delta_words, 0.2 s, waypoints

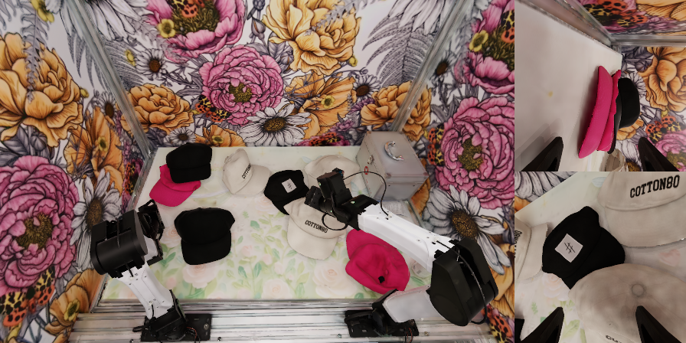R 201 726 492, -13 73 67, 90 36 -23, 71. L -406 817 512, -21 34 92, -6 -94 33, 70. Camera 866, -1 76 65, 100 1 0

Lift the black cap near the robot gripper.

R left 42 up 16 away 9 tipaway 5 cw 1 tipleft 6 close 1 L left 3 up 5 away 4 tipaway 2 cw 1 tipright 1 close 1
